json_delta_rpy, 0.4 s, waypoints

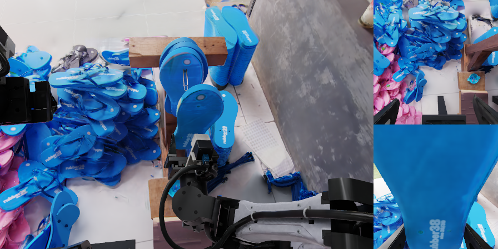R 249 -14 435, 100 -3 -7, -4 -99 -16, 70. L 271 285 579, 45 0 -89, 1 -100 1, 92. Camera 23 41 951, 46 -9 -88, -10 -99 5

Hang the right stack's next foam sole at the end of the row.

{"right": {"position": {"x": 8.8, "y": 10.1, "z": 11.3}, "rotation": {"roll": -3.5, "pitch": -1.0, "yaw": -2.4}, "grip": 0.32}, "left": {"position": {"x": 0.0, "y": 0.0, "z": 0.1}}}
